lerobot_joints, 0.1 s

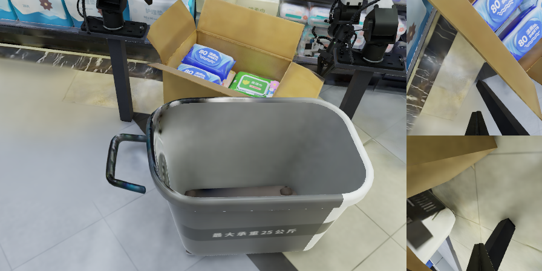R joints 10 149 47 -16 -24 -38, 138 -307 220, -48 33 -81, 52 -64 -57, 0. L joints -7 81 34 -46 17 54, 172 328 426, -8 -29 -95, -87 -45 21, 0. Camera -1044 0 1203, 64 6 -76, 14 -99 4
{"right_j1.pos": 9.7, "right_j2.pos": 148.6, "right_j3.pos": 47.5, "right_j4.pos": -16.2, "right_j5.pos": -24.1, "right_j6.pos": -38.3, "right_grip.pos": 0, "left_j1.pos": -7.3, "left_j2.pos": 80.7, "left_j3.pos": 34.1, "left_j4.pos": -45.6, "left_j5.pos": 17.4, "left_j6.pos": 54.4, "left_grip.pos": 0}

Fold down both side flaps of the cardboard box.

{"right_j1.pos": 9.6, "right_j2.pos": 148.7, "right_j3.pos": 47.5, "right_j4.pos": -18.8, "right_j5.pos": -24.4, "right_j6.pos": -38.6, "right_grip.pos": 0, "left_j1.pos": -7.3, "left_j2.pos": 80.7, "left_j3.pos": 34.1, "left_j4.pos": -45.6, "left_j5.pos": 17.4, "left_j6.pos": 54.3, "left_grip.pos": 0}
